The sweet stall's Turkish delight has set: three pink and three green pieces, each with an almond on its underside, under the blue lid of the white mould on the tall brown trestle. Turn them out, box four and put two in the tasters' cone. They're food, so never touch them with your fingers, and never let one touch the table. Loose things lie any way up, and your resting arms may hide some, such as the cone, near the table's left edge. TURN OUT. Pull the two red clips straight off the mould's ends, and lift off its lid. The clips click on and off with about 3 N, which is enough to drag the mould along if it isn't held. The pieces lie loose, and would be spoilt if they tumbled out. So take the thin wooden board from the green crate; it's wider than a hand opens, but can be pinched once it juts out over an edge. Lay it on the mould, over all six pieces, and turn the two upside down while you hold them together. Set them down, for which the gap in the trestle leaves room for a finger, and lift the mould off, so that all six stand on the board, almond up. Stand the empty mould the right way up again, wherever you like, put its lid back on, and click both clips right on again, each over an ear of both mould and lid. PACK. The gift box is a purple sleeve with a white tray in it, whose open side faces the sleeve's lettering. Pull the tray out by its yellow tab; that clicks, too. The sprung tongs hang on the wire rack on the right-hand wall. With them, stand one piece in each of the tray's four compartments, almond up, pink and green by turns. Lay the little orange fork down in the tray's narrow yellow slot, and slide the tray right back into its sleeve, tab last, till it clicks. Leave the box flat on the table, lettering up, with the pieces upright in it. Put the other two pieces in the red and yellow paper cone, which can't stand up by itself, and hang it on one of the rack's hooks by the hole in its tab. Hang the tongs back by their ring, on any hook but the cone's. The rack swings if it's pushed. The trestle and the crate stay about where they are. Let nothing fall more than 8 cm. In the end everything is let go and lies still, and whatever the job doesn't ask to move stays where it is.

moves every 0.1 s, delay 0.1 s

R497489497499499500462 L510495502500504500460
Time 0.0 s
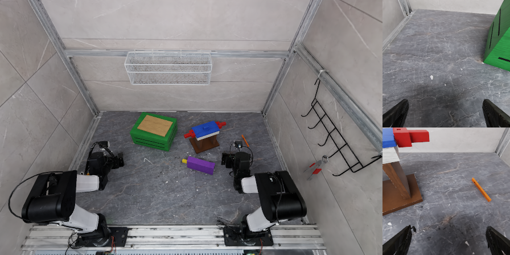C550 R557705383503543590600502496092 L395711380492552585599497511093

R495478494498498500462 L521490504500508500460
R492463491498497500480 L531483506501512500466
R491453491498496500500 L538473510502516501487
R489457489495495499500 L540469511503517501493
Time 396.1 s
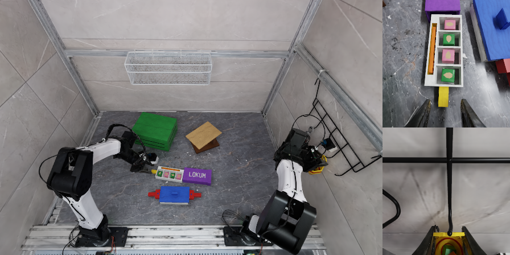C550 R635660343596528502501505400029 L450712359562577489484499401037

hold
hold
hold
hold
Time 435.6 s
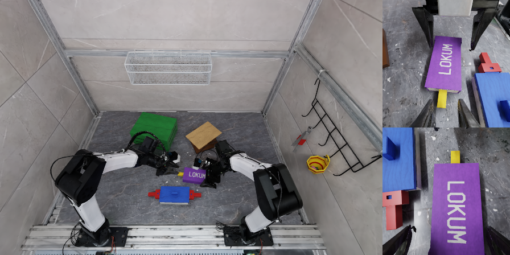C550 R512712350442581500514510599091 L483706355582556491491496400030

R491474512507499507500
R492476511506499506500
R493483507504499505500
R496492502501499504500
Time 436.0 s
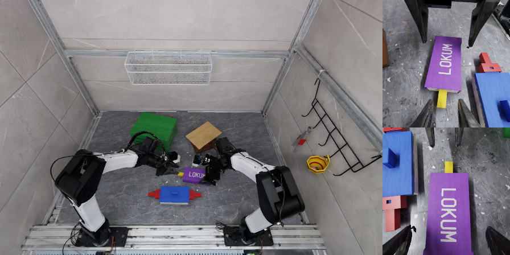C550 R510707353439579505513504599091 L483706355582556491491496400030

R498499498
hold
hold
hold
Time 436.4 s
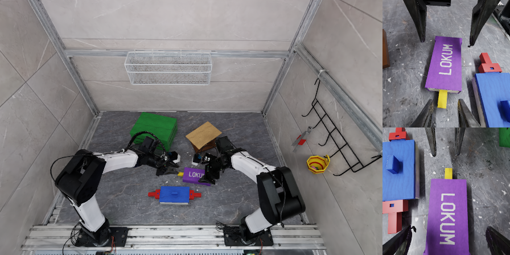C550 R509705353437577505512504599091 L483706355582556491491496400030

R501502500
R501502500
R501502499
R500502499
R500502499
R501502499
R501502500
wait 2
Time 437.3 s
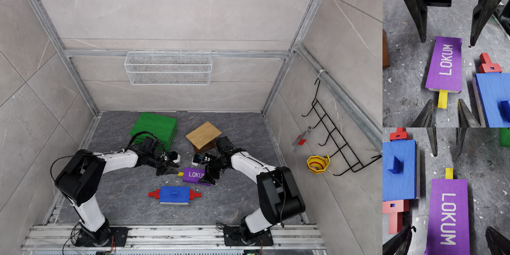C550 R509705353437577504512504599091 L483706355582556491491497400030

hold
hold
hold
hold
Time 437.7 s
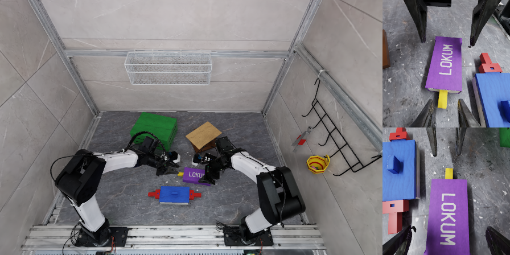C550 R509705353437577505512504599091 L483706355582556491491497400030

hold
hold
hold
hold
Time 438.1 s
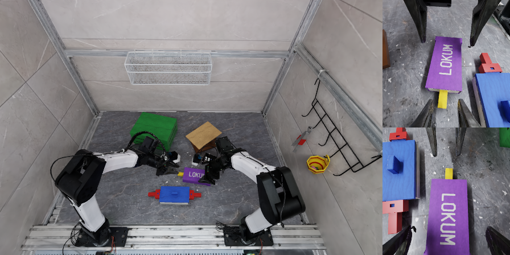C550 R509705353437577505512504599091 L483706355582556491491497400030

done
